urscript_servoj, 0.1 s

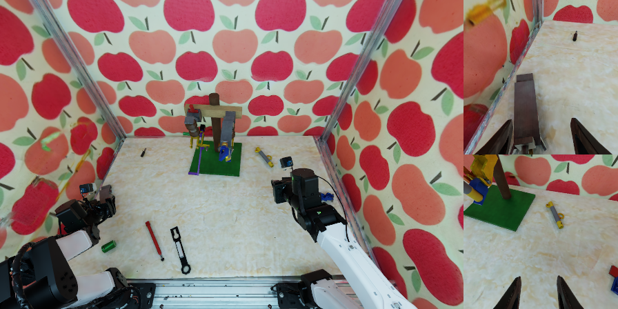R joints 14 58 43 -20 0 0, 318 -225 198, 80 19 -57, 23 -97 1, 39. L joints 35 78 19 27 17 12, 305 463 83, 84 24 -49, 26 -97 -3, 64. Camera -59 -56 798, 65 0 -76, 0 -100 0
servoj([0.2482, 1.0134, 0.7429, -0.3413, 0.0053, -0.0026]) # right
rq_move(151) # right
servoj([0.6150, 1.3549, 0.3394, 0.4648, 0.2892, 0.2177]) # left
rq_move(85) # left

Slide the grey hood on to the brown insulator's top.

servoj([0.2490, 0.9960, 0.7403, -0.3380, -0.0063, -0.0058]) # right
rq_move(149) # right
servoj([0.6634, 1.3354, 0.2932, 0.4685, 0.2317, 0.1547]) # left
